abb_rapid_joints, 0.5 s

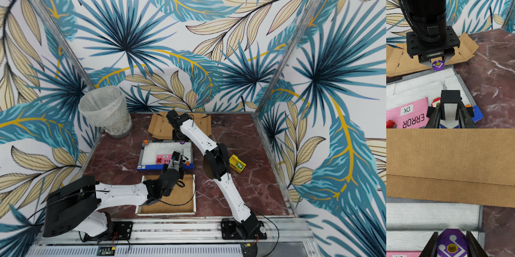R joints 36 145 143 -75 9 33, 450 -9 75, 26 1 -97, 2 -100 0, 34. L joints -63 94 39 31 -44 -14, 292 -5 127, 91 -27 -31, -30 -95 -6, 20. Camera -38 -64 798, 62 -1 -78, -1 -100 1
T_ROB_R: MoveAbsJ [36.0,145.4,143.4,-74.8,9.2,33.5], vmax, fine, tool0;
T_ROB_R: g_MoveTo 34.2;
T_ROB_L: MoveAbsJ [-62.8,94.3,39.4,30.9,-43.7,-14.1], vmax, fine, tool0;
T_ROB_L: g_MoveTo 19.7;

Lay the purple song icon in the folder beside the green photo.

T_ROB_R: MoveAbsJ [36.2,146.6,147.8,-78.0,9.1,32.9], vmax, fine, tool0;
T_ROB_R: g_MoveTo 29.3;
T_ROB_L: MoveAbsJ [-62.9,91.7,41.0,31.0,-43.7,-14.0], vmax, fine, tool0;
T_ROB_L: g_MoveTo 14.4;
